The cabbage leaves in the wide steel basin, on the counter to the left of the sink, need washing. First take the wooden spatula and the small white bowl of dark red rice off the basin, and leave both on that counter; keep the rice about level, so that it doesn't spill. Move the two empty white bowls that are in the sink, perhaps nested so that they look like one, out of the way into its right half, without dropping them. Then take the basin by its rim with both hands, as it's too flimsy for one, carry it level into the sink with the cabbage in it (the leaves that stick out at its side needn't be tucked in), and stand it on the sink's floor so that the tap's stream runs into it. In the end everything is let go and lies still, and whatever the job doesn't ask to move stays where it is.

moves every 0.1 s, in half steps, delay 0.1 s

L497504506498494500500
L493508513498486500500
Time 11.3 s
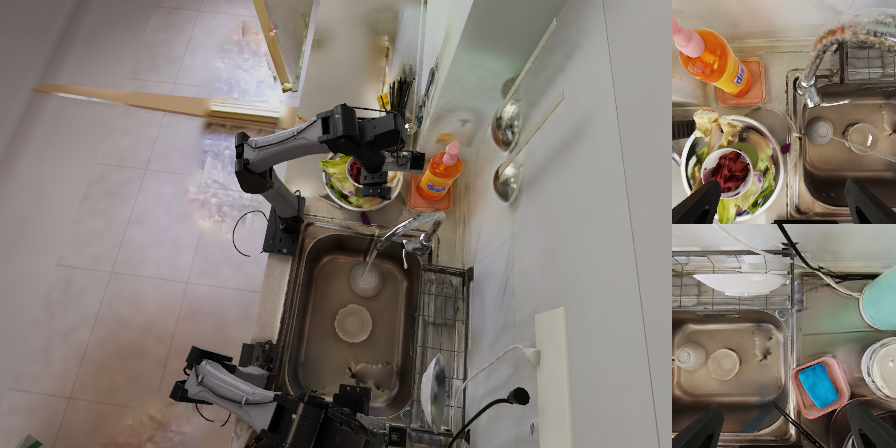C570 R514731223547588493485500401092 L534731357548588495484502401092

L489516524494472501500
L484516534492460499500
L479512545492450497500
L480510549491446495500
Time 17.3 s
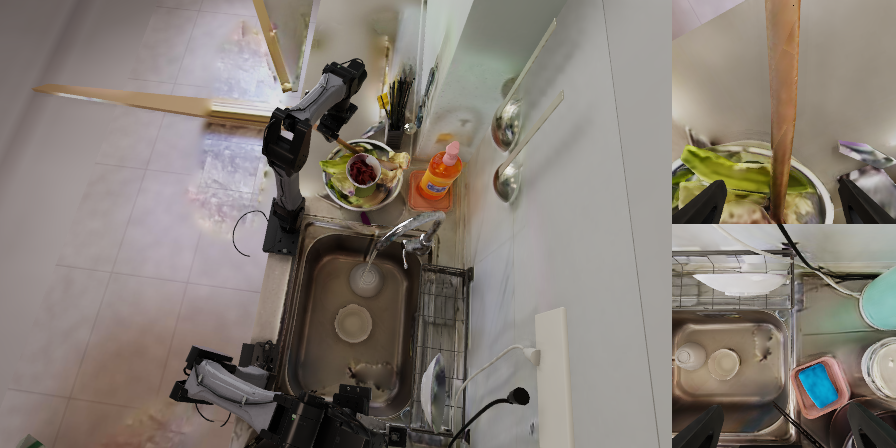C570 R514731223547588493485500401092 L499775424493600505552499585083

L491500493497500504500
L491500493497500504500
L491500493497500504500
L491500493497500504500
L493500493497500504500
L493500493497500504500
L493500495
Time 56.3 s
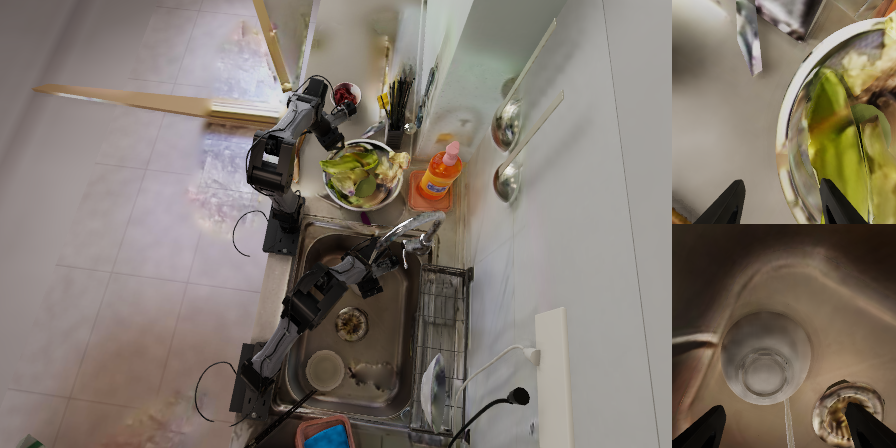C570 R527836320526597503534494406089 L503784420547587510545485412056

R496550533510494503500
R498542534510494503500
R500534534512494501500
R500528536512496501500
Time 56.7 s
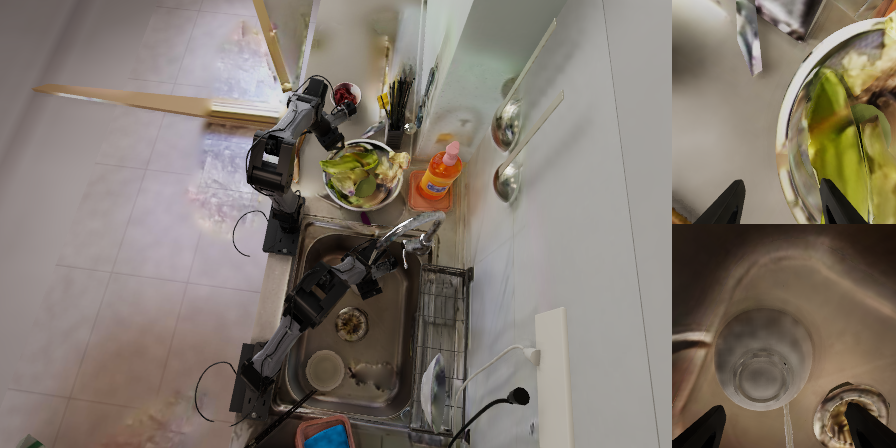C570 R526839319525597503534494406089 L503784420547587510545485412056

R500528534512496501500
R498528532510496501500
R498528532510496501500
R498528532510496503500
R498528532510496503500
R498528532510496503500
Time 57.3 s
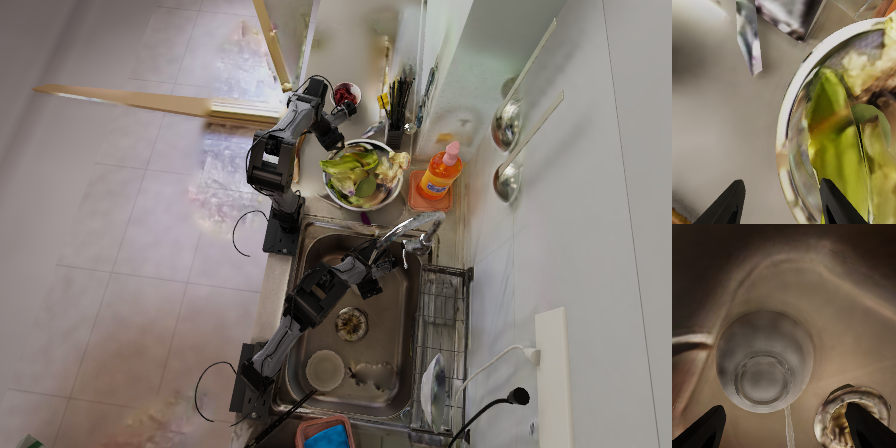C570 R527839320525597503534494406089 L503784420548587510545485412056

R496530531510496503500
R493530529510496503500
R495526525508496501500
R497520523508496501500
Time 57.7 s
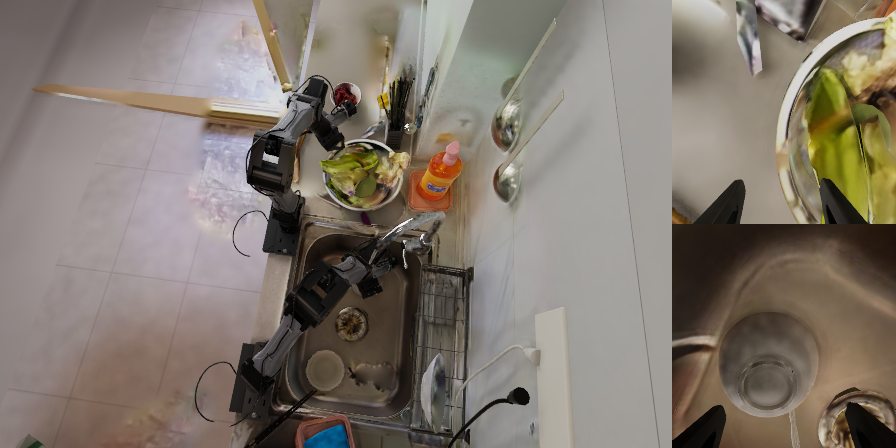C570 R527841321525597505535495406089 L503784420548587510545485412056

R496518521508496501500
R496518521506496501500
R496518519506498501500
R496518519506498501500
R496518519506498501500
R496518519506498501500
R496518519506498501500
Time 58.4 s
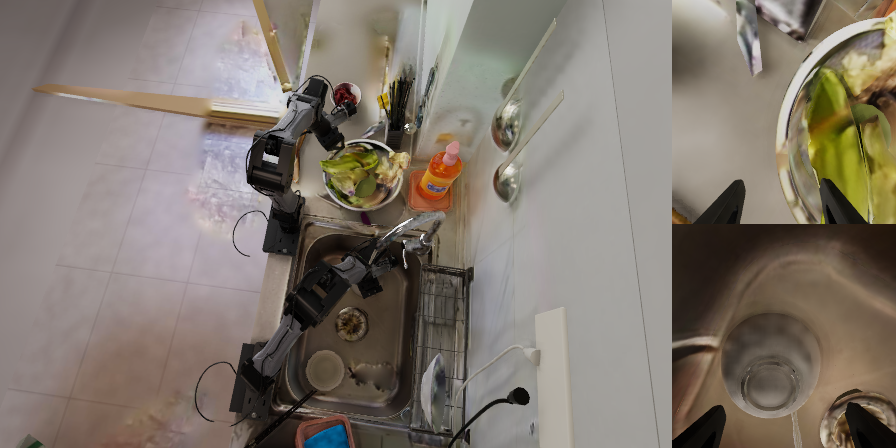C570 R527841321525597505535496406089 L503784420548587510545485412056

R498516516506498501500
R500510514
R503502510
R505498507
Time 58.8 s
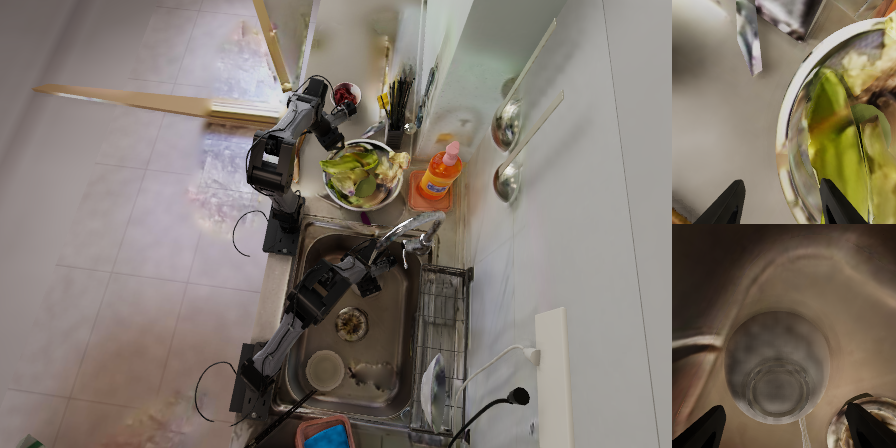C570 R526843323524597507536498407089 L503784420548587510545485412056

R503500506
R502500504
R502500504
hold
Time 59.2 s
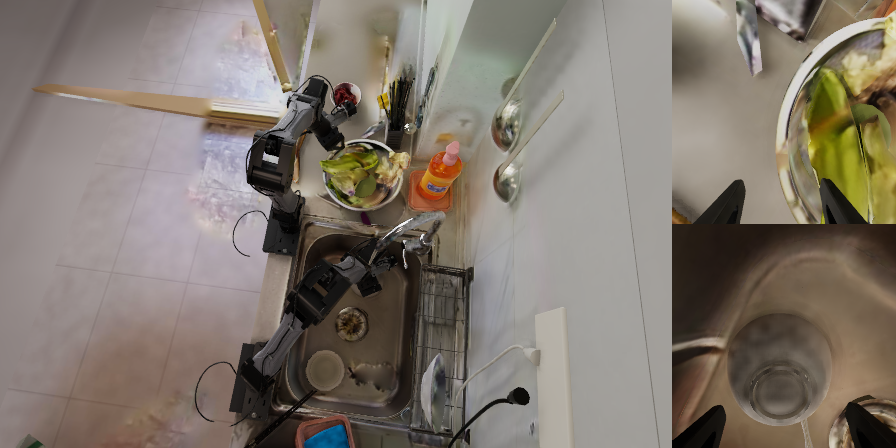C570 R526843323524597508536498407089 L503784420548587510545485412056

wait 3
R500506504
R499510506
R497516508
R497514508
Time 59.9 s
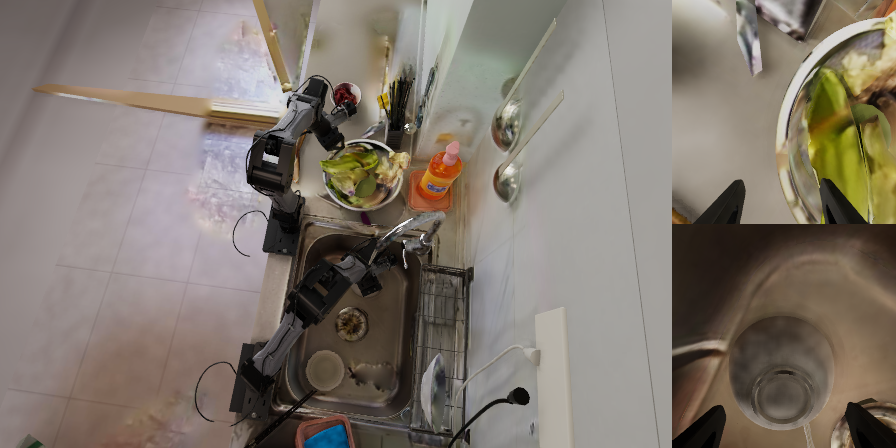C570 R526844324524597508536499407089 L503784420548587510545485412056

R499514506
R500514502
R500516500
R500516500
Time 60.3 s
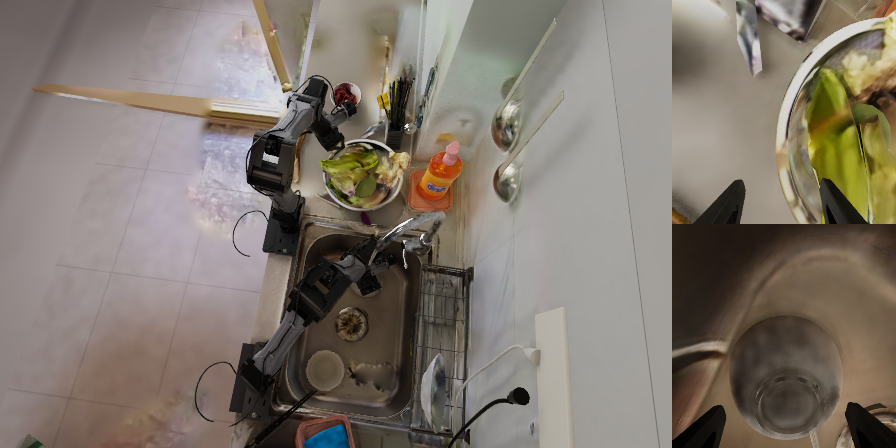C570 R526846325524597508537499407089 L503784420548587510545485412056

R500516500
R502516502
R502516502
R502516502
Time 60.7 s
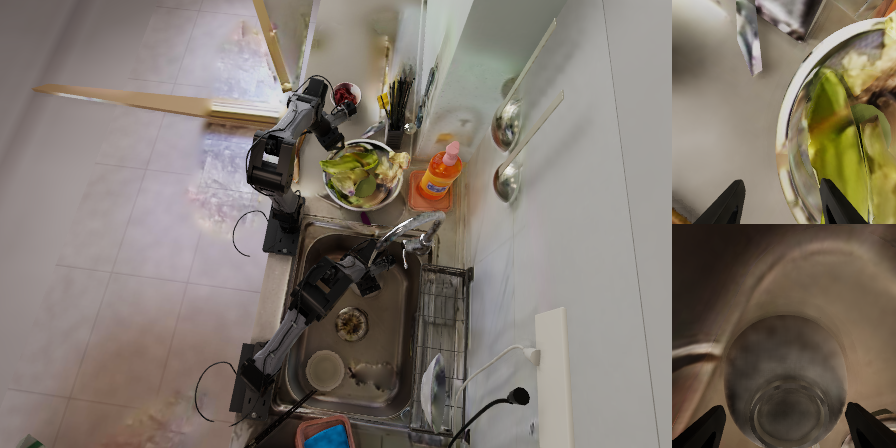C570 R526849325524597508537498407089 L503784420548587510545485412056

R500516500
R500518500
R500524500
R498526500
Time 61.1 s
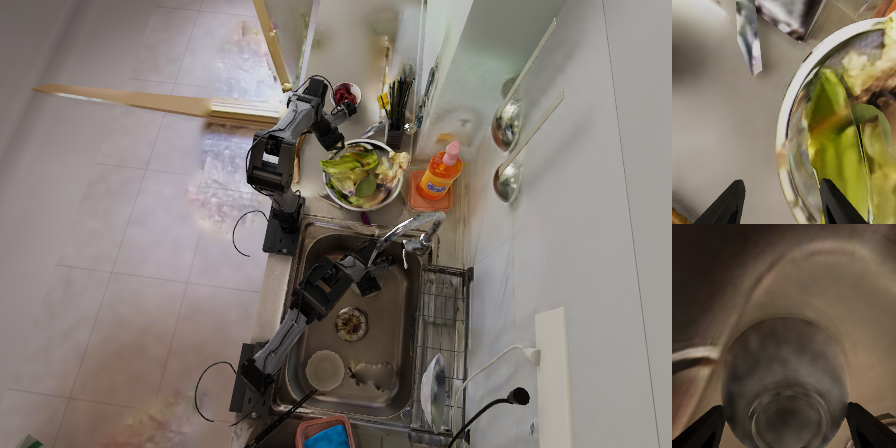C570 R526850325524597508537498407089 L503784420548587510545485412056

R498532500
R500500500500500500500
hold
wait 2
R500502500500500500460
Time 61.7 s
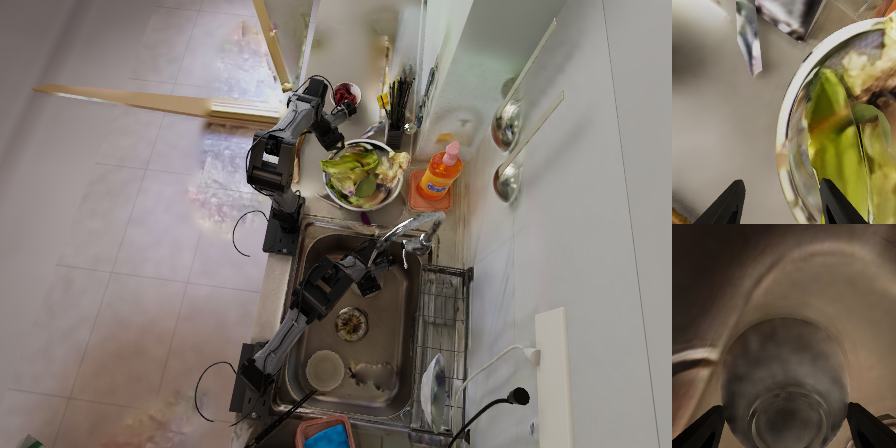C570 R526850325525597507537498407090 L503784420548587510545485412056

R500502500500500500460
R500502500500500500460
R500502500500500500460
R500502500500500500460
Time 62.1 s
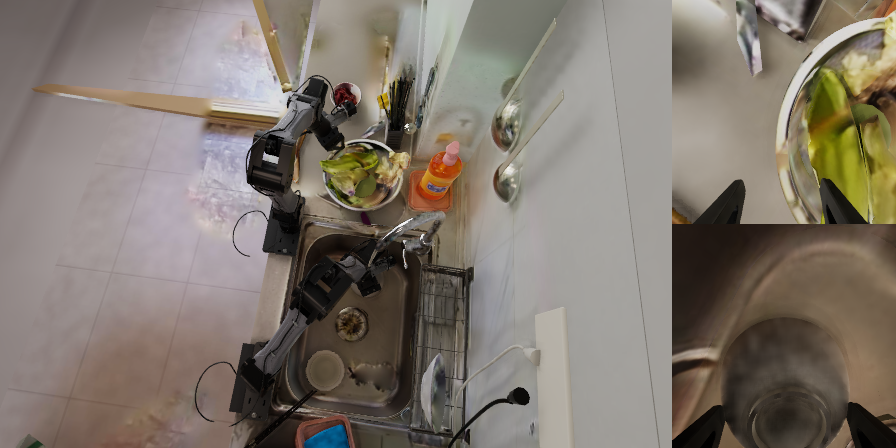C570 R526850325525597507537498407090 L503784420548587510545485412056

R500490500
R500478500
R498462500
R498446500
R500436500
R500428500
R502430504
R505436505
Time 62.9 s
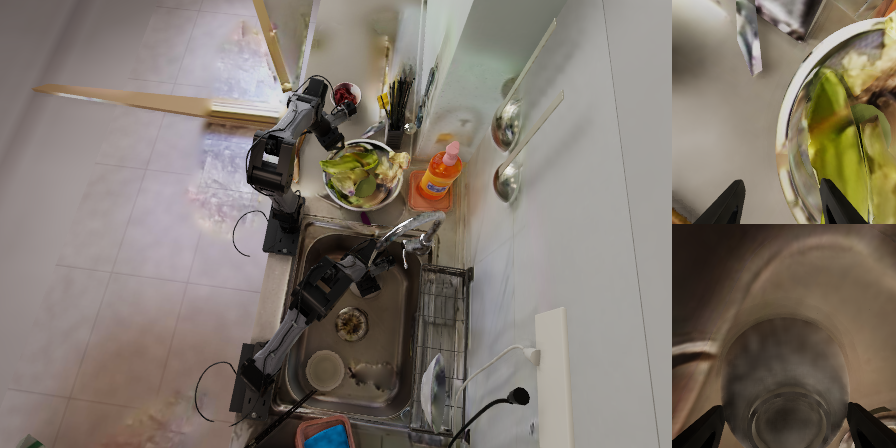C570 R526848324523597506537497407090 L503784420548587510545485412056

R504446503
R502452502
R504452502
R504454503
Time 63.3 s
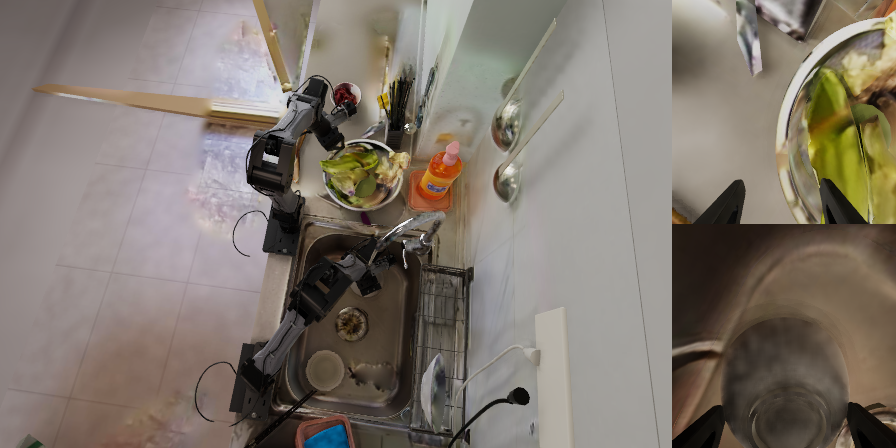C570 R526846325523597507537498407090 L503784420548587510545485412056

R504462502
R502464502
R502464502
R504464502
R504464502
R504464502
R504464502
R504464502
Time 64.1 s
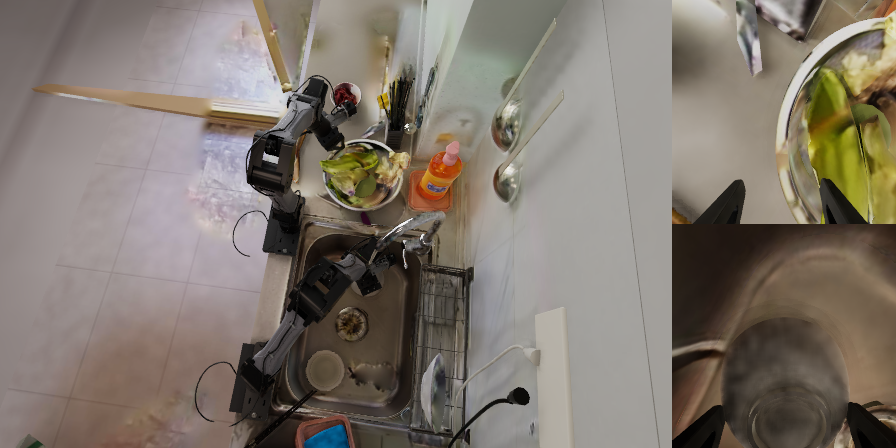C570 R526845325523597507537498407090 L503784420548587510545485412056

R502470502
R502482500
R497498494
R495508491
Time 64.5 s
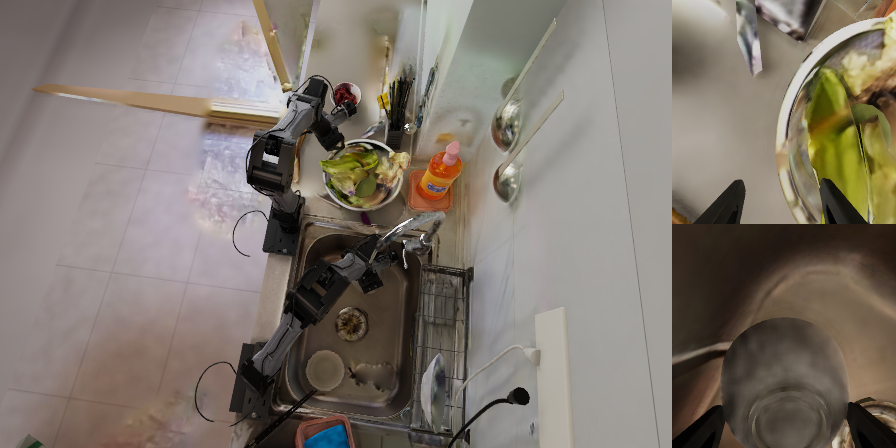C570 R527840326525596509537499407090 L503784420548587510545485412056

R495508491
R495506495
R497506494
R497506494
R497506494
R497506494
R497506494
R501506476498508500490
R505508457498514500490
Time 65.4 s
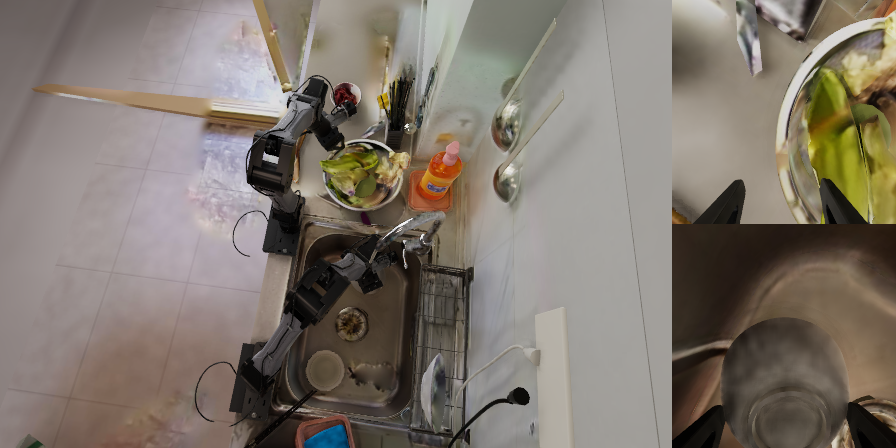C570 R527840325524597508537498407090 L503784420548587510545485412056

R508506431498520500490
R519500419502524498490
R530494416505526493490
R531492420507522491490
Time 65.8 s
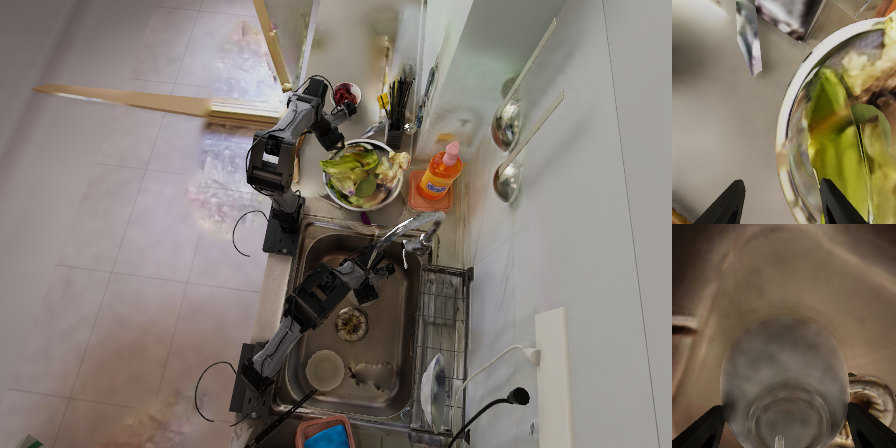C570 R523842312520598502530496405090 L503784420548587510545485412056

R523494427509516489490
R518494427507512489490
R518496451507506489490
R520496451507504489490
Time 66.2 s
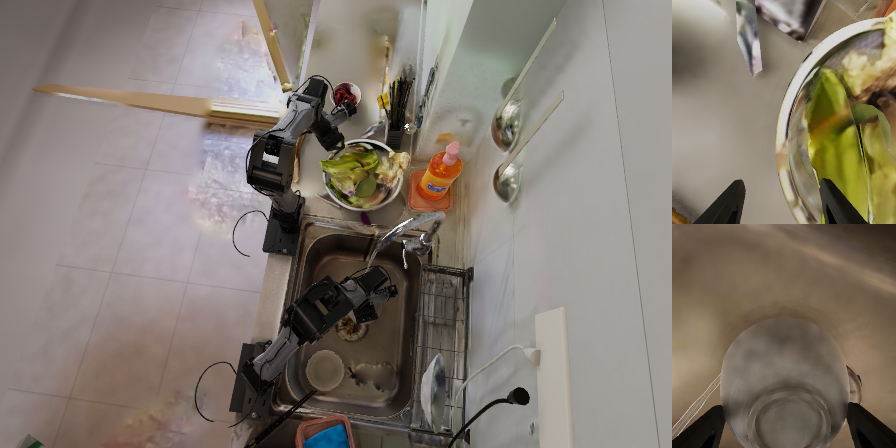C570 R523842299521598501522496402090 L503784420548587510545485412056

R522496445507502489490
R516496428507502491490
R517496444505502491490
R516498446505500491490
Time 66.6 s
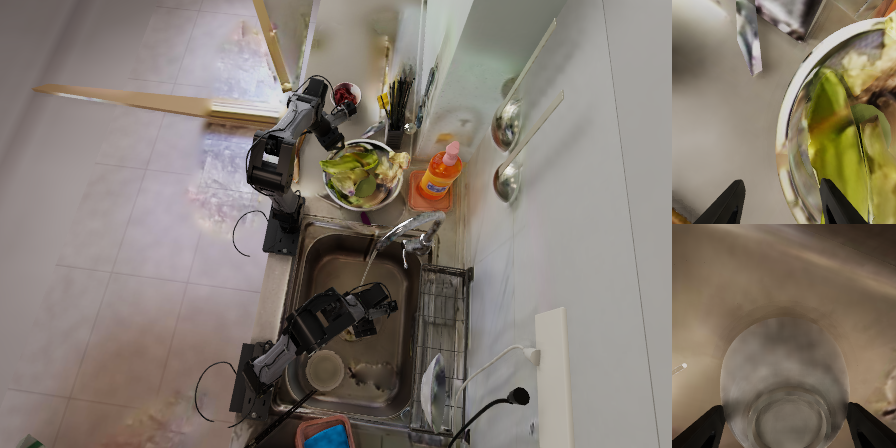C570 R522841286521598500517496402090 L503784420548587510545485412056

R516498446507498491490
R512498430505498491490
R515498444505500491490
R515498444505500491490
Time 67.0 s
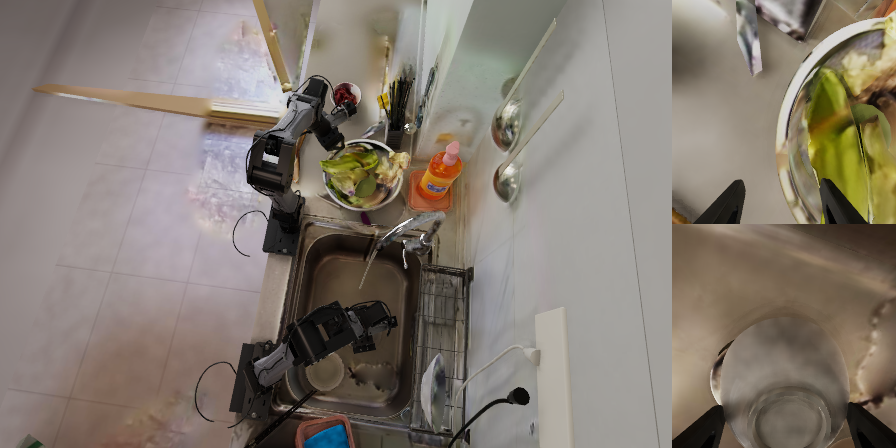C570 R521841275521598500515497401090 L503784420548587510545485412056

R515498442505498491490
R510498428505498491490
R511500442503498492490
R511502442503498492490
